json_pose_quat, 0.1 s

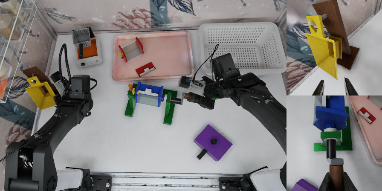R 305 -104 161, 17 58 -80, 97 -22 4, 20. L 327 418 142, 39 79 -47, 75 -57 -34, 32. Camera -11 7 905, 40 8 -91, 2 -100 -8
{"right": {"position": [0.305, -0.104, 0.161], "rotation": [0.182, -0.737, -0.597, -0.260], "gripper": 0.020}, "left": {"position": [0.327, 0.418, 0.142], "rotation": [0.353, -0.802, -0.299, -0.378], "gripper": 0.032}}

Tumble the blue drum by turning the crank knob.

{"right": {"position": [0.291, -0.101, 0.163], "rotation": [0.204, -0.737, -0.593, -0.253], "gripper": 0.000}, "left": {"position": [0.327, 0.418, 0.143], "rotation": [0.352, -0.802, -0.300, -0.378]}}
